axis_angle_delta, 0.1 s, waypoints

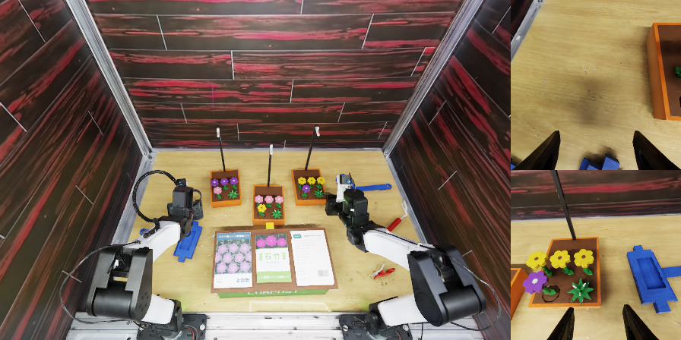R 404 -230 128, 88 7 -46, 5 -100 -5, 47. L 379 312 87, 69 19 -70, 20 -98 -7, 71. Camera -116 53 914, 63 0 -78, 0 -100 0

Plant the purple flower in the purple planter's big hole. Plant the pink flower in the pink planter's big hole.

right position: 1.0 3.2 0.7; rotation: -0.46 0.87 -0.18 4.4; gripper: 4.4
left position: 0.3 -3.1 1.8; rotation: -0.42 0.79 -0.45 6.9; gripper: 6.1
